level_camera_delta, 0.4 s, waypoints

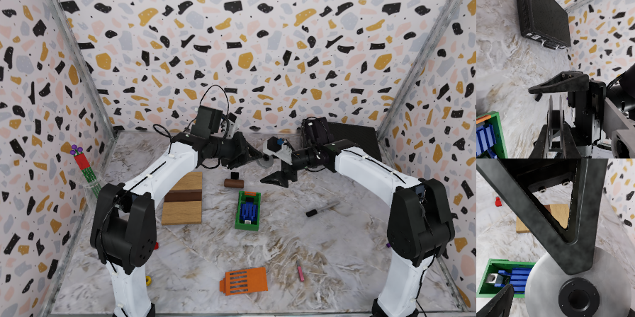R 102 654 544, -83 53 15, 9 -14 99, 84. L 71 610 551, 84 47 28, 53 -83 -19, 14. Camera 848, 2 75 66, 100 -3 0

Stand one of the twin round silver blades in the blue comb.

R566502492486512509501 L516543468488492560486
